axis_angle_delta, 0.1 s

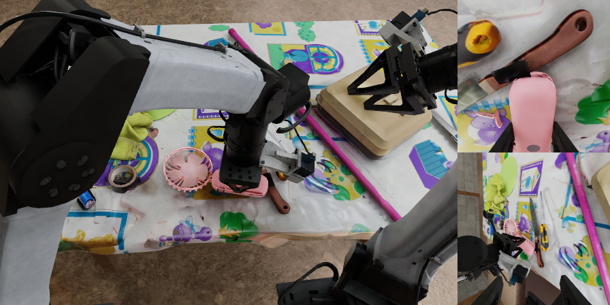R 274 -287 184, 25 68 -69, 7 -72 -69, 62. L 227 -90 35, 4 -1 -100, -96 27 -4, 39. Camera -84 -1 570, 57 -12 -82, -12 -99 6

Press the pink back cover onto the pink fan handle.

right gripper: 6.2
left position: -0.1 0.1 -1.1; rotation: 0.77 0.64 0.02 0.2; gripper: 3.3
